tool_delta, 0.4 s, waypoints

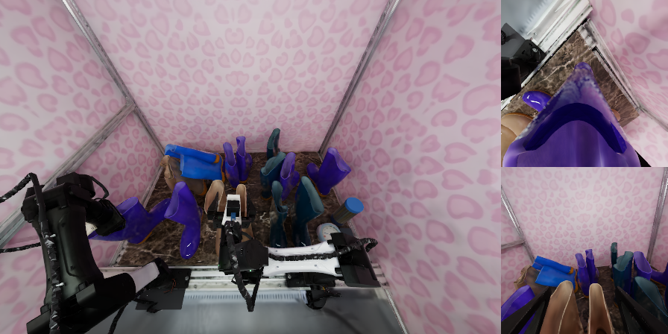R -63 431 231, -4 -5 100, 99 16 4, 92. L -492 545 192, -20 97 11, -75 -22 62, 48. Camera 799, -1 77 64, 100 1 0

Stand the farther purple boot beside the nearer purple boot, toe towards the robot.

R498498500500500497501 L496527496499499551457
